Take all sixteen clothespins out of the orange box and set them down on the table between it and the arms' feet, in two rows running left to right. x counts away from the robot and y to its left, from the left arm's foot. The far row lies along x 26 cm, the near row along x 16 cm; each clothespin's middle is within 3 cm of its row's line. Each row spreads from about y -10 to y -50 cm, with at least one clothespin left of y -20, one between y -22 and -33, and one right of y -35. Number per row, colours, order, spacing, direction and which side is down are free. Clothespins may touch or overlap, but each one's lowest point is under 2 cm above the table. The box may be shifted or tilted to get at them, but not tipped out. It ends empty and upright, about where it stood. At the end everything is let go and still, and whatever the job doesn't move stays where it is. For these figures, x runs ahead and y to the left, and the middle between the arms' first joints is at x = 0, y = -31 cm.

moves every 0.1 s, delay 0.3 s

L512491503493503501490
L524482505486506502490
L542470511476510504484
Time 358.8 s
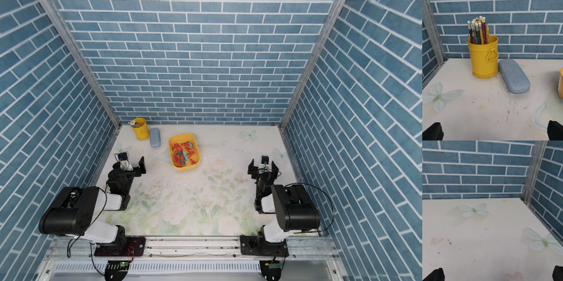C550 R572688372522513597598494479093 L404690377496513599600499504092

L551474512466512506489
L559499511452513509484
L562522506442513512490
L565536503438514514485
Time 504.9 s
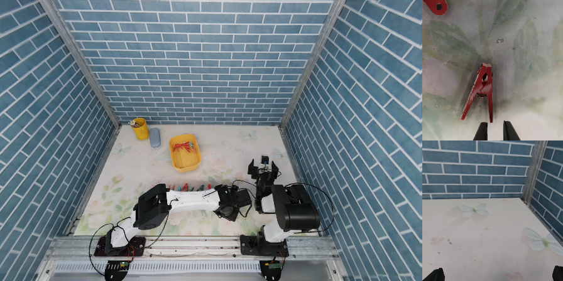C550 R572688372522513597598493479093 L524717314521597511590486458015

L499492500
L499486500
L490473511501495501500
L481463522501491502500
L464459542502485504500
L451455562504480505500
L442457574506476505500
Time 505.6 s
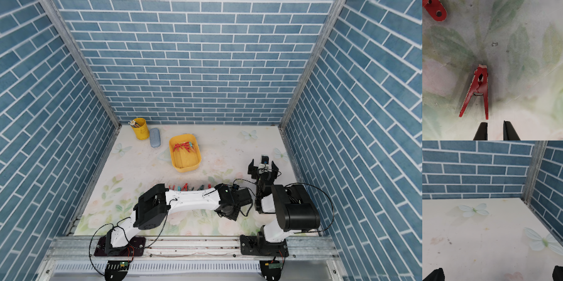C550 R572688372522513597598493479093 L524714315521597511590486459015

L439463576508475506500
L439471572508474506500
L440475569509474506500
L441477570510473506500
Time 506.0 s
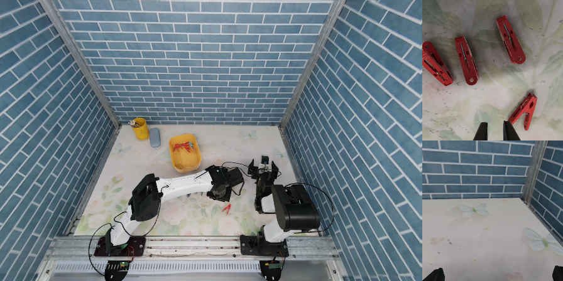C550 R572688372522513597598493479093 L511705337514597518598490482015

L441479572511472505500
L441484572512472505500
L440495572512471506500
L439505570510472507500
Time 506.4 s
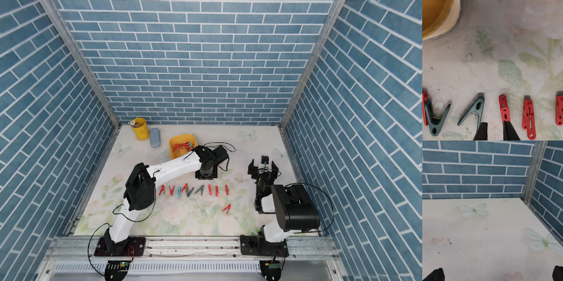C550 R572688372522513597598493479093 L495699361504596529599493509015

L440509570510473507500
L444510565510476506500
L448509560511477505500
L460511545510480504500
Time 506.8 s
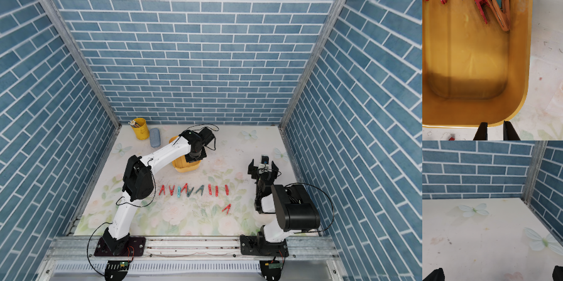C550 R572688372522513597598493479093 L478697386493592540592491537015

L471512534510482503500
L484513520508488503500
L493513513506493503500
L495509508504496503500
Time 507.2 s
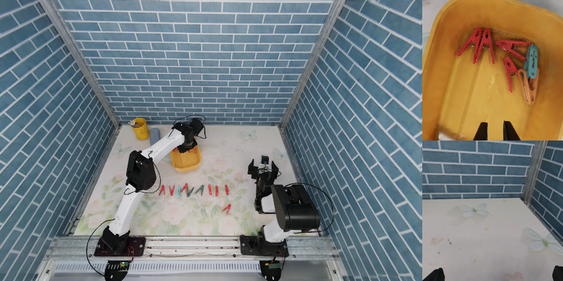C550 R572688372522513597598493479093 L465701402481587545582489556015

L495508504502497503500
L494508501501498503500
L494507500500498504500
L494507499500499504500
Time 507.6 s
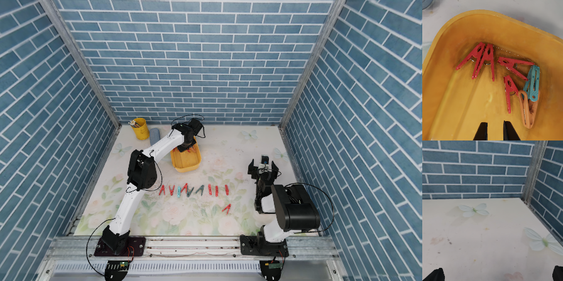C550 R572688372522513597598493479093 L464703405480585548579485560015

L494506499499499504500
L495506499499499503500
L496505499
L497503499
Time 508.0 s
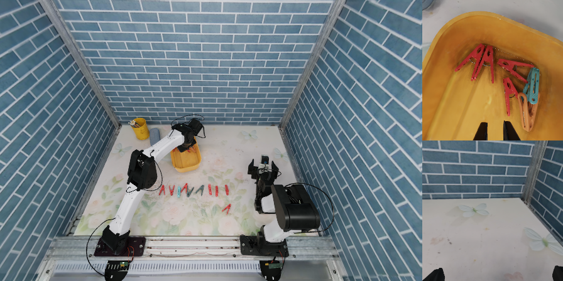C550 R572688372522513597598493479093 L464703406478585549578485560015

L498502498
L498501498
L498501498
hold
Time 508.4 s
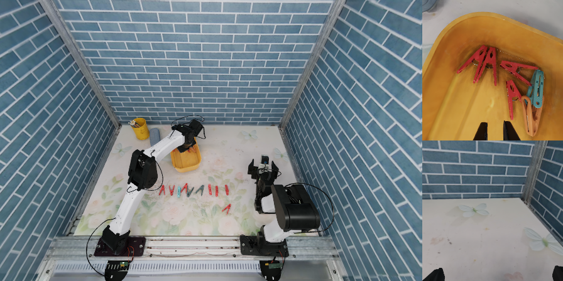C550 R572688372522513597598493479093 L463704406477584548578487561015

hold
hold
hold
hold
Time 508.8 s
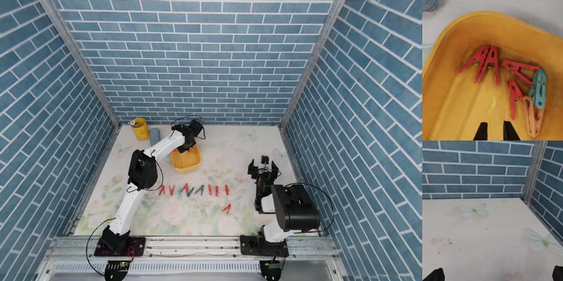C550 R572688372522513597598493479093 L463705406476585548578487561015

hold
L501498501
L501498501
L501498501
L501498501
L501498501
L501498501
L501498501
L496507512502500499500
L491516523503500499500
L489526530504500499500
L487534534504500499500
L491530528503501499500
L497521522503502499500
L502511515503503498500
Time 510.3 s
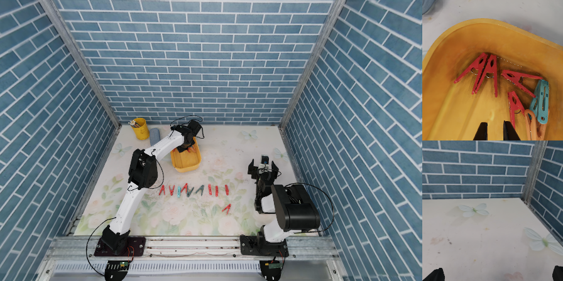C550 R572688372522513597598493479093 L460711411476584549577486562015

L504505512504503498500
L503503509503502498500
L502504506
L500505504
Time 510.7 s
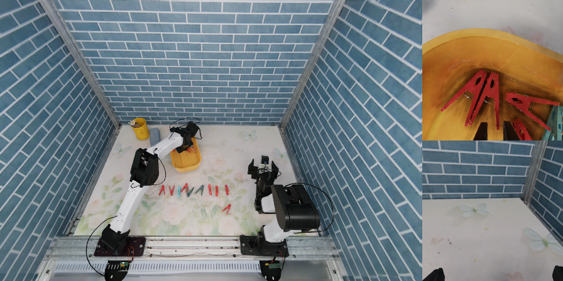C550 R572688372522513597598493479093 L458716415475583550577486562015

L500505503
L500505503
L500505502
L500506501
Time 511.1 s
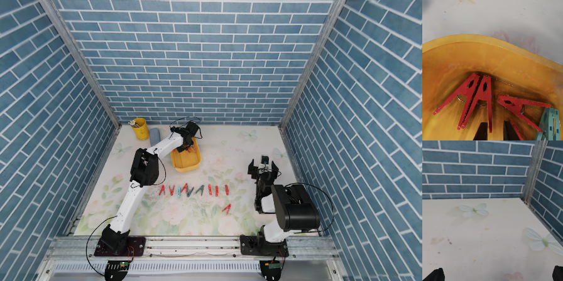C550 R572688372522513597598493479093 L459716416477582552578484561015

L500506499
L500506499
L500505498
L500502499
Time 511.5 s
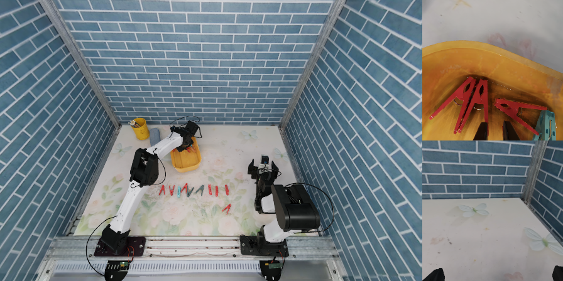C550 R572688372522513597598493479093 L459716417478582552578483560015

hold
hold
hold
L500502500
